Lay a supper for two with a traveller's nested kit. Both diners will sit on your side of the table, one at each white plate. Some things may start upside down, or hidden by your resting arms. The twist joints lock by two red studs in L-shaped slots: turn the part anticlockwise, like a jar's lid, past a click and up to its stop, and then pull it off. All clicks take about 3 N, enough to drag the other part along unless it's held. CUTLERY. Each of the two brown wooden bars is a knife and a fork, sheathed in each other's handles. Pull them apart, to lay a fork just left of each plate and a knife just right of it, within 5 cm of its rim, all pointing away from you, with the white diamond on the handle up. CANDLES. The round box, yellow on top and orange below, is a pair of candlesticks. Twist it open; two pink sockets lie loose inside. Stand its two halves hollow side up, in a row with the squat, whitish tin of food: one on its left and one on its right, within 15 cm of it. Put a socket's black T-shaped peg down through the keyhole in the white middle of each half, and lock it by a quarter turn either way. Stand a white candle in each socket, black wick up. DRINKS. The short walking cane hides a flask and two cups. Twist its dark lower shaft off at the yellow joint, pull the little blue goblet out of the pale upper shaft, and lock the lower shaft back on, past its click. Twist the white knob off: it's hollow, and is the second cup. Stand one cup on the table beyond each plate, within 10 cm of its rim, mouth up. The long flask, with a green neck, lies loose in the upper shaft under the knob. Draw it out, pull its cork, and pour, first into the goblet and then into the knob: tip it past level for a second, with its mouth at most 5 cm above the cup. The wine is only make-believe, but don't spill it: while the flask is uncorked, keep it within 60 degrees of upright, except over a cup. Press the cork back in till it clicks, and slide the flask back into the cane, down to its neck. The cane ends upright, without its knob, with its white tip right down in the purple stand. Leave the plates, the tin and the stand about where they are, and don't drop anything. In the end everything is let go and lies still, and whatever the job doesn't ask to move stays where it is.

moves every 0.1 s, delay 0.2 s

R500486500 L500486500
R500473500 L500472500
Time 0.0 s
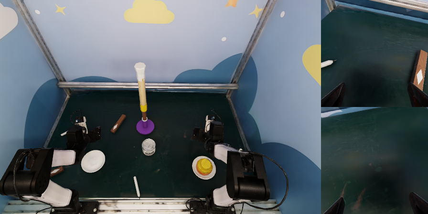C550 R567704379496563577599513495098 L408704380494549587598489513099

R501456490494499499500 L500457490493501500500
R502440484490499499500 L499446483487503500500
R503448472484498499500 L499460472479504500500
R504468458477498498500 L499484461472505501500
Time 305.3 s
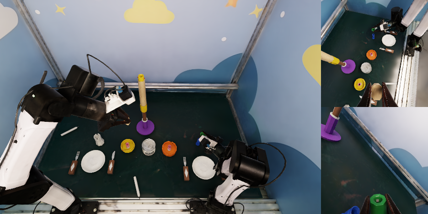C550 R560693368446514583557433548022 L477618336570568523529502404018

R500509499505500492490
R500505498504500494490
R500502498503500496490
R500502498508499486490
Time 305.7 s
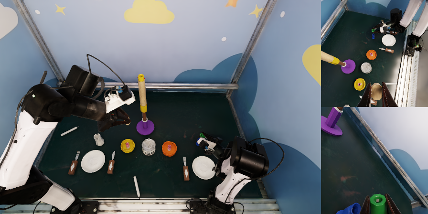C550 R561696368447513583552427545022 L477618336570568523529502404018

R500504498514497477490
R499504497523495462490
R499504497529494451490
R499503497533493445490
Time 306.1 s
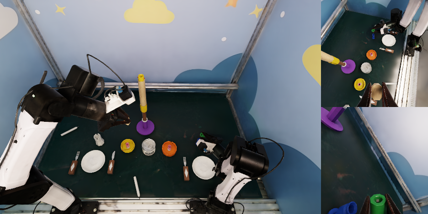C550 R561695368447513584540417538022 L477618336570568523529502404018

R499503497534493444490
R499503497524495459490
R499503497515497474490
R499504497507498487490
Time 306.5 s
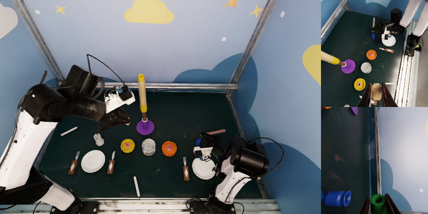C550 R560696368447513584488401508022 L477618336570568523529502404018

R499504497503499493490
R499504497501500496490
R499504498
R499504498
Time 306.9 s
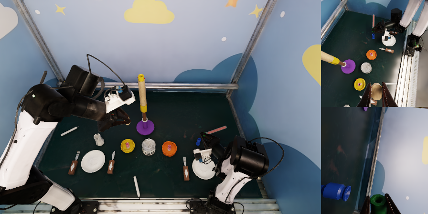C550 R560696368447513584477403501022 L477618336570568523529502404018

R499503498
R499503499
R499502499
hold
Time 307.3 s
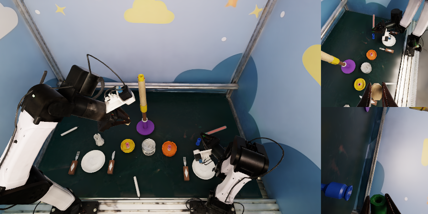C550 R560696367447514584476403501022 L477618336570568523529502404018

hold
hold
hold
R500500500490502516490
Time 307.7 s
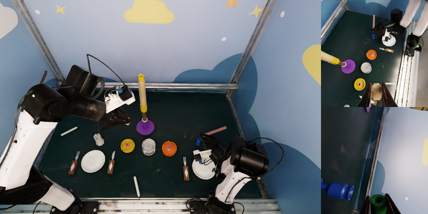C550 R560696367448514584476403501022 L477618336570568523529502404018

R500500500480504532490
R500500500471506547490
R500500500466507555490
R500500500466508556490
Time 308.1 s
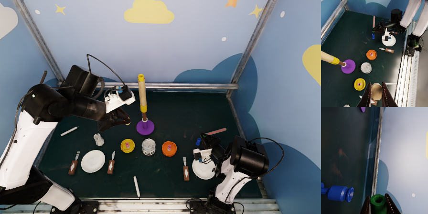C550 R560696367448514584491401511022 L477618336570568523529502404018

R499500500466507555490
R499500500476505540490
R499500500485503525490
R499500500492501513490
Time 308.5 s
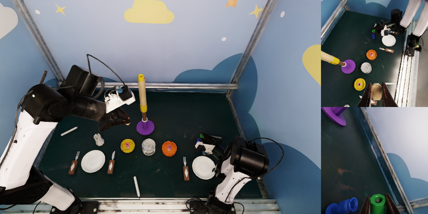C550 R561696368448514584545420541022 L477618336570568523529502404018

R499500500496501507490
R500500500498500504490
R500500500499500503490
hold
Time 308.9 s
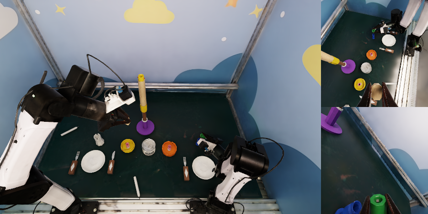C550 R561696368448514584553428545022 L477618336570568523529502404018

hold
R499498500
R499498500
hold
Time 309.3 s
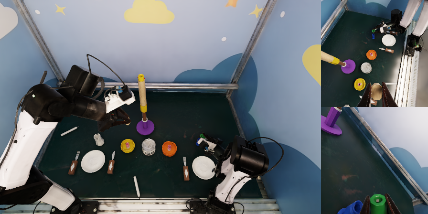C550 R561696368448514584555430545022 L477618336570568523529502404018

hold
hold
hold
hold
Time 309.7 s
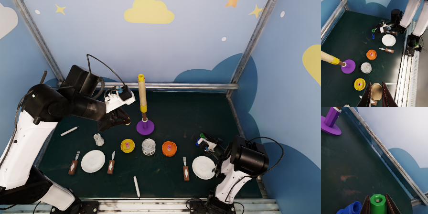C550 R561696368448513584554429545022 L477618336570568523529502404018

R499493499497500503490 L495503501499497500490
R499485499495501506490 L490506502498495501490
R495476498490501513490 L481510504498490501490
R491472497486501518490 L475513507498487502490
R481478489483499517490 L472514507498485502490
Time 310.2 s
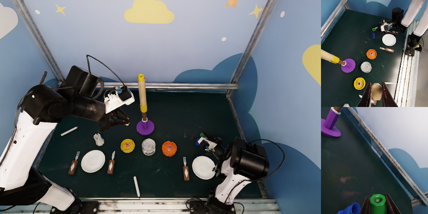C550 R561691367448512584557431545022 L475620336568569524532501405018

R474484483482498513490 L473513509498485502490
R476491483483499509490 L478512509498487501490
R475493485487500506490 L479512509498488501490
R475494489490502503490 L479513508498488502490
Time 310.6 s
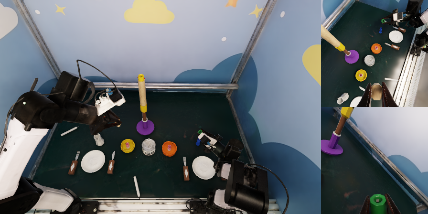C550 R553679363442511581561440552022 L466624337563571532546500411018

R475490491495503501490 L479513507498488502490
R474486494499502501490 L479513506498488502490
R474485497501502501490 L480513506498488502490
R471484499502501501490 L480513506498489502490
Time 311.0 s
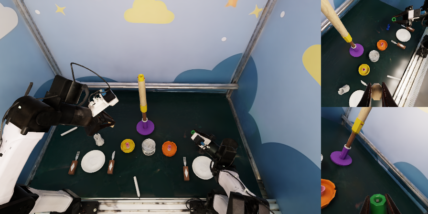C550 R543675359439512578559441555022 L461627339558572537554499416018

R484487502502503501490 L486510505498492501490
R483483504504503502490 L486510504498492501490
R478479505505502502490 L485511504498492501490
R467474503508498503490 L482513504497490501490
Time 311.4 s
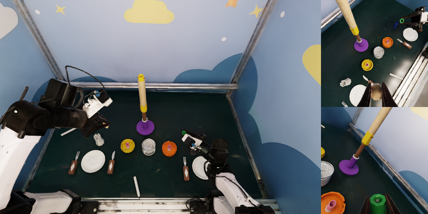C550 R533672357434511575556441558022 L455629340553574542562499422018

R478473506509500503490 L486510504498492501490
R479470509510501504490 L486510504498492501490
R473469509510500504490 L484511504497491502490
R463468508510497505490 L481514505497490502490
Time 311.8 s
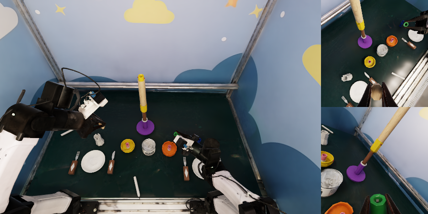C550 R522672356430510571553441561022 L451632341549575545569498427018

R460469508510497505490 L480514504497489502490
R462471511510498505490 L479515504497489502490
R462472511510498505490 L479514504497489502490
R462474512509498505490 L479514505497489502490
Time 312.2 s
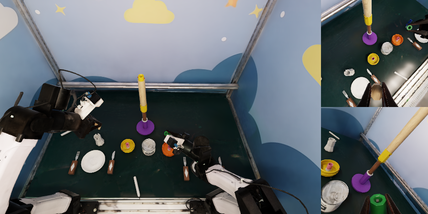C550 R507672355423509563547441566022 L445635342543576548576498435018

R461475512509498505490 L480515505497489502490
R460477512508498505490 L479515505497489502490
R469477511508499504490 L483512503497491501490
R469479511507499504490 L483512503497491501490
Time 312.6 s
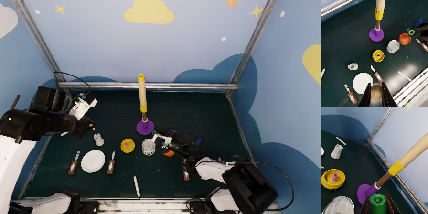C550 R495672357419509558542440568022 L439638343538578550582498442018

R466481512507499504490 L483513503497491501490
R459484512507498503490 L480515504497490502490
R467485511506499503490 L483513503497492502490
R468484511507499503490 L483513503498491502490
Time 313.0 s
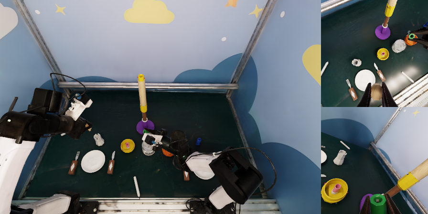C550 R482674358415510552537440571022 L433641344531579552587497451018

R466484511507499503490 L482513503497491502490
R458487511507497503490 L479515503497489502490
R467486509506498503490 L483512503497491501490
R467487510506498503490 L483514503497491501490
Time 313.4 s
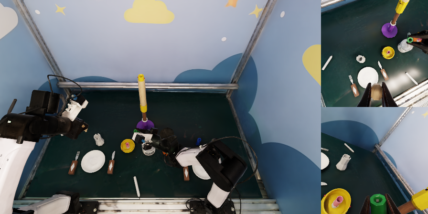C550 R470676360413510548532439572022 L428643345525581554591498459018

R465487510506498503490 L482514503497491501490
R456489510506497503490 L479515503497489502490
R466490507506498502490 L484513502497491502490
R467492508506498502490 L484513501497491502490
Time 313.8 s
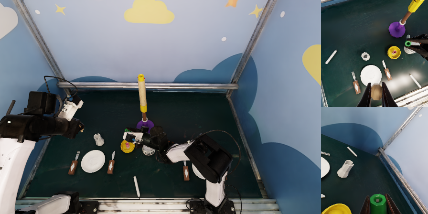C550 R459677362410509543529438573022 L423646346520582554595498468018

R465494509506498502490 L482514501497491501490
R457496511505497502490 L478516501496489501490
R467496507505498502490 L483513501497491501490
R467497506505497502490 L484513501497491501490
